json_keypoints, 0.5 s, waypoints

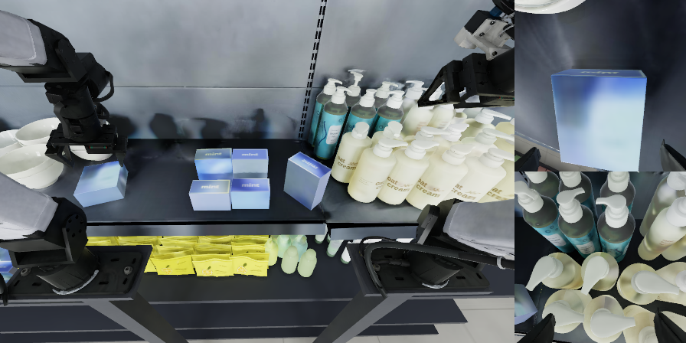R 213 -361 244, 66 10 -75, 7 -100 -7, 76. L 227 369 85, 10 24 -96, 31 -93 -20, 91. Camera -165 3 404, 75 -2 -66, -2 -100 1
{"right": {"points": [133.9, -372.4, 333.3, 209.5, -312.7, 247.1, 216.4, -408.4, 240.5]}, "left": {"points": [215.3, 339.5, 200.8, 244.4, 317.1, 73.8, 210.6, 420.1, 96.1]}}

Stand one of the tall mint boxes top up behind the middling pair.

{"right": {"points": [133.9, -372.4, 333.1, 209.6, -313.2, 246.8, 216.4, -408.0, 240.3]}, "left": {"points": [209.1, 344.1, 166.8, 234.5, 322.0, 38.8, 200.0, 425.6, 62.9]}}
